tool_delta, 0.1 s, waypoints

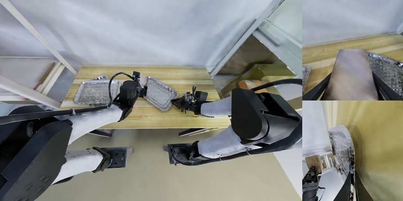R 174 550 287, -66 54 53, 41 84 -34, 7. L -58 434 346, 23 37 90, 97 0 -25, 75. Camera 567, 3 88 47, 100 -3 0

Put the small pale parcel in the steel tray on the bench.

R501499500500500500493 L483558510478499509480
